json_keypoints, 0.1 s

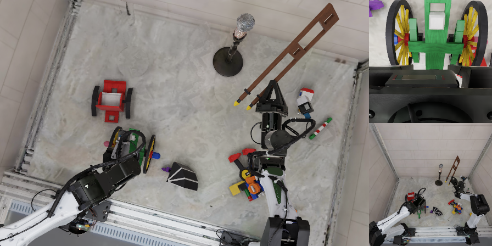R 528 -218 249, 98 17 5, -14 58 80, 10. L 227 168 150, 54 -5 -84, -1 100 -6, 54. Camera 236 -15 1139, 13 3 -99, 24 -97 0
{"right": {"points": [410.5, -239.0, 242.7, 530.6, -226.7, 236.6, 526.3, -209.4, 260.6]}, "left": {"points": [162.7, 173.9, 250.7, 227.0, 205.2, 147.6, 227.5, 131.5, 151.9]}}

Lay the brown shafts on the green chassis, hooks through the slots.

{"right": {"points": [410.4, -239.0, 242.5, 529.8, -223.8, 240.3, 527.0, -212.3, 256.4]}, "left": {"points": [165.0, 174.5, 247.2, 228.3, 210.6, 144.9, 229.5, 136.6, 146.3]}}
